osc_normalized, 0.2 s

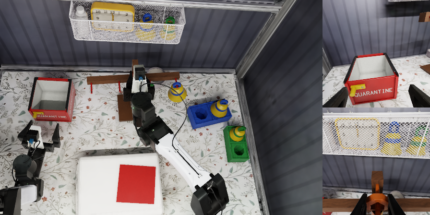R 527 -48 348, 99 8 -12, 8 -100 -1, 31. L 415 289 159, 99 -13 0, -13 -99 -7, 92. Camera 2 -2 1205, 42 -13 -90, -6 -99 12

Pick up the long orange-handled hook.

[0.001, 0.003, 0.007, 0.006, 0.000, 0.006, 1.00, 0.000, 0.000, 0.000, 0.000, 0.000, 0.000, -1.00]
